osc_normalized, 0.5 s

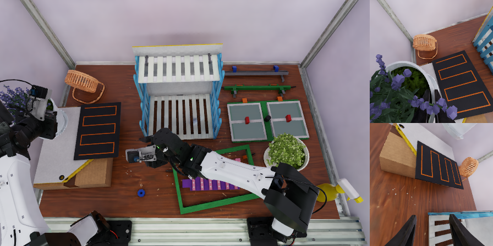R 261 157 149, 34 77 -54, 84 1 54, 52. L 336 423 265, 76 -2 -65, -21 -95 -22, 9. Camera 9 11 875, 42 0 -91, -2 -100 -1

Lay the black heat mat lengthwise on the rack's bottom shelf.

[-0.003, 0.100, -0.086, 0.119, -0.414, 0.382, -0.12, 0.000, 0.000, 0.000, 0.000, 0.000, 0.000, 1.00]
